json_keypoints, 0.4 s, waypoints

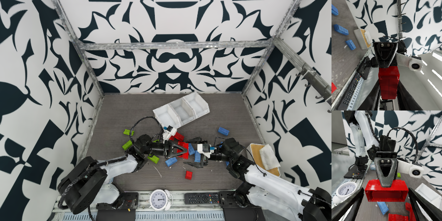R 161 -31 238, 12 99 -7, 98 -10 19, 89. L 162 -19 244, -12 -99 4, -19 6 98, 31. Camera -97 63 884, 61 0 -79, -1 -100 -1
{"right": {"points": [146.9, -149.9, 246.8, 108.1, -25.4, 228.0, 214.2, -36.7, 248.4]}, "left": {"points": [176.4, 100.2, 239.9, 157.1, -17.3, 269.4, 166.8, -20.4, 219.2]}}

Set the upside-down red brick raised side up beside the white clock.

{"right": {"points": [145.3, -174.6, 249.7, 107.8, -49.6, 231.1, 214.1, -62.1, 251.8]}, "left": {"points": [166.0, 124.9, 228.5, 154.3, 4.7, 243.0, 159.9, 6.0, 203.7]}}
